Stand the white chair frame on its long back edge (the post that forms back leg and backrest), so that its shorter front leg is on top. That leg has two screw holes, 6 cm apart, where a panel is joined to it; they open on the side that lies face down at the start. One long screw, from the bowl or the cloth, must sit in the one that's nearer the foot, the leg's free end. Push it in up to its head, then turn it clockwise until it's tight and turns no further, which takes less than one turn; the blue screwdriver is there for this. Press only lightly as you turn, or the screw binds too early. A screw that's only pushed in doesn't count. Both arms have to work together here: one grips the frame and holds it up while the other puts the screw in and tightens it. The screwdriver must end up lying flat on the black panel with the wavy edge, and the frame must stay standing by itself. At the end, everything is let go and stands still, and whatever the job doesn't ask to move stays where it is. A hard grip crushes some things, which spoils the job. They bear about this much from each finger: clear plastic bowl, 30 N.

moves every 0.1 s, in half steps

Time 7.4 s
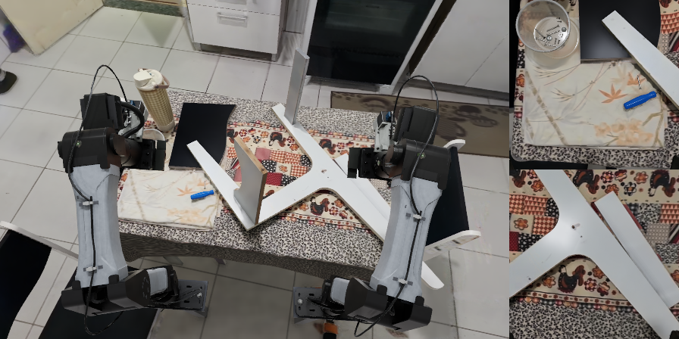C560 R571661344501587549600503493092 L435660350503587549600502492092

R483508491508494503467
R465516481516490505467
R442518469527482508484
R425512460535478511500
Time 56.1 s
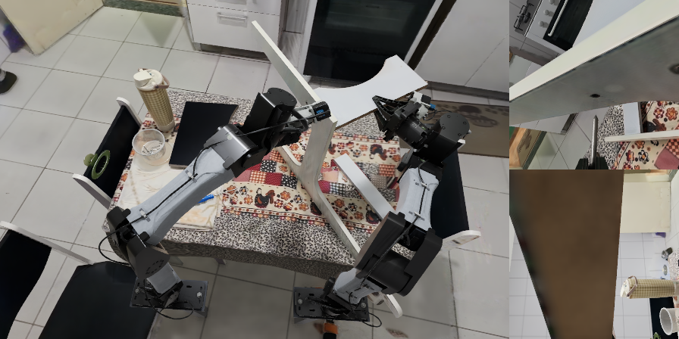C560 R576645383438496578495600502014 L525644372544544578537570440006

L479494492
L478494494
L482490495
L488492495
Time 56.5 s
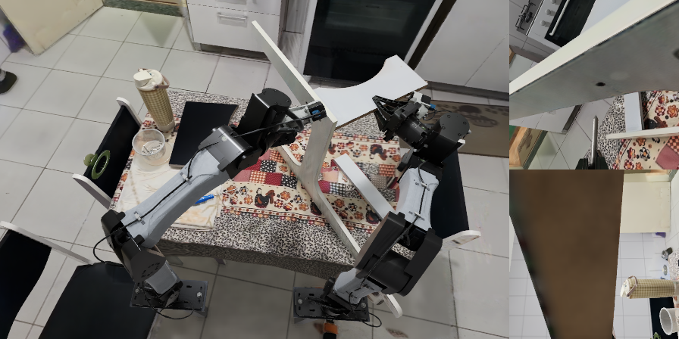C560 R576645383438496578495600502014 L522643371544543579538571440006

L496500498
L500504500
L500506502
L500504502
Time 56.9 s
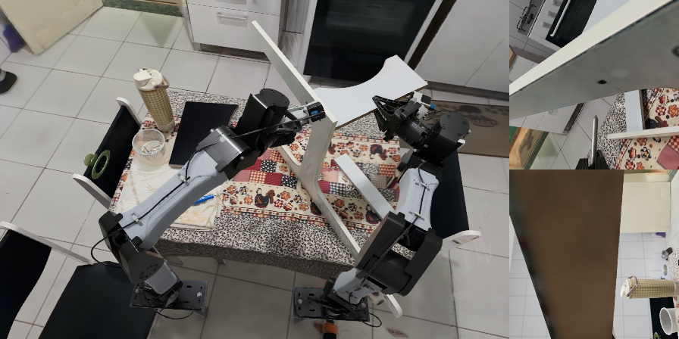C560 R576645383438496578495600502014 L522642371544543579537571440006

L502504502
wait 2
L508504505
L513504507
L517506507
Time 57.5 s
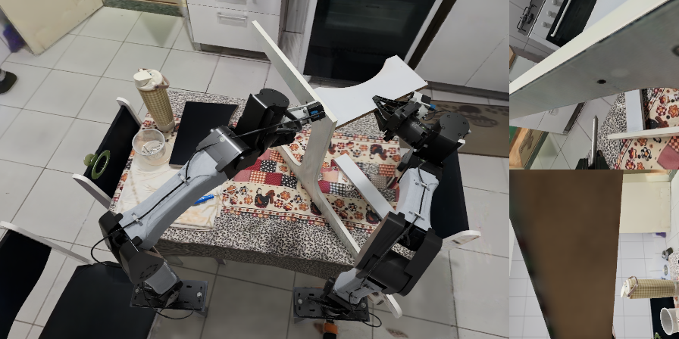C560 R576645383438496579495600501014 L522642371544543579538571440006

L521508510
L527508514
L529504514500498498500
L525498512
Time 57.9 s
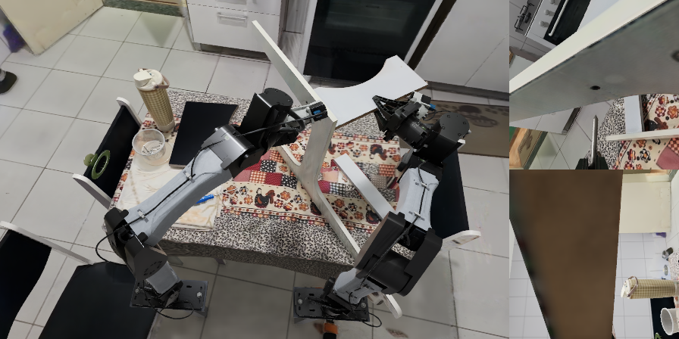C560 R576645383438496579495600501014 L523644373544544579537571440006

L517494507
L516492505
L514492505
L514494505
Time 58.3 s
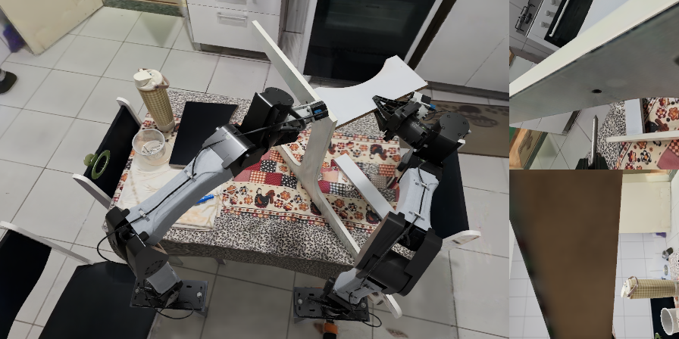C560 R576645383438496579495600501014 L524644373544543579537571440006

L514496505
L512498503
L508500501
hold
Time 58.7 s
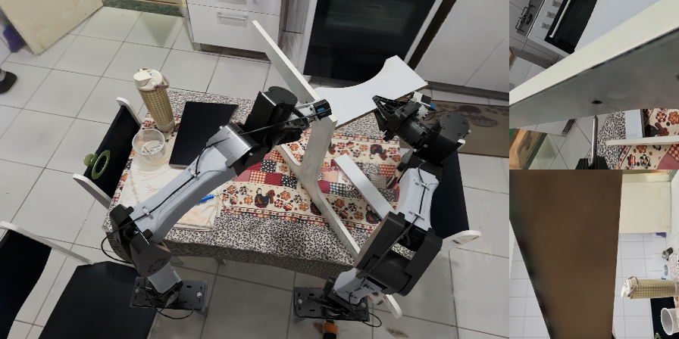C560 R576645383438496579494600501014 L525644374544543579538571440006

hold
hold
hold
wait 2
L504500500
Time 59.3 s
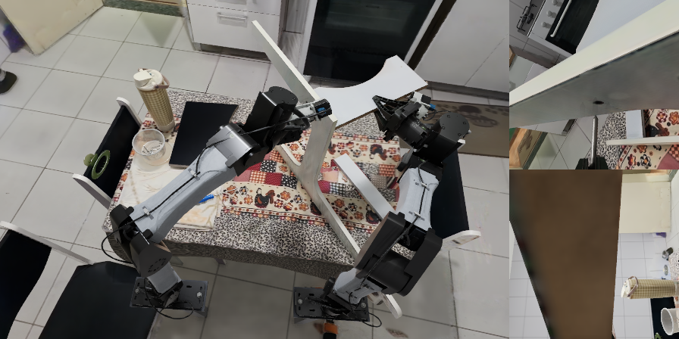C560 R576645383438496579494600501014 L525643374544543579539571441006

L506498500
L506498500
L506500500
L506502502
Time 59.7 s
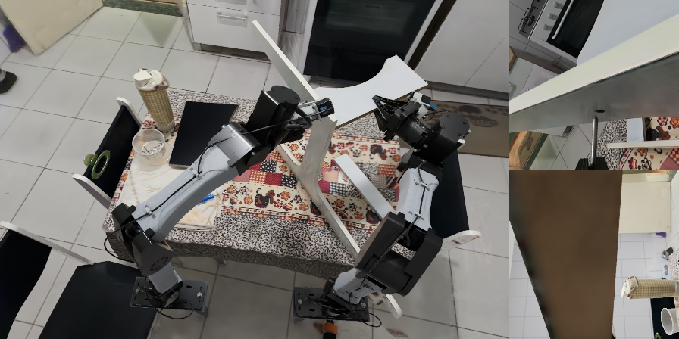C560 R576645383438496579494600501014 L527643374544542579539571441006

L506504504
L506504504
L506504502
L504506500
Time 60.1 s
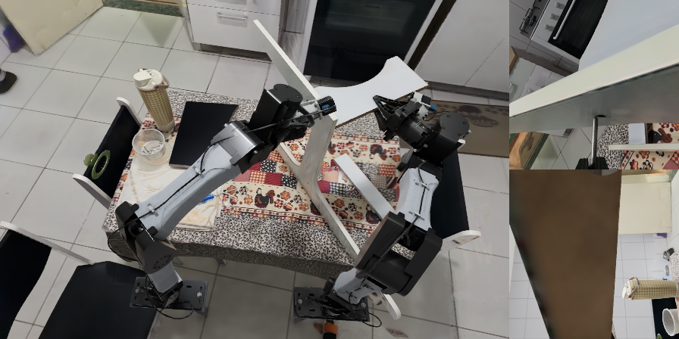C560 R576645383439496579493600501014 L528642375544541580539571442006

L502508500
L502508498
L502508498
L502508498
L502508498
L502508498
L502506498
L502504498
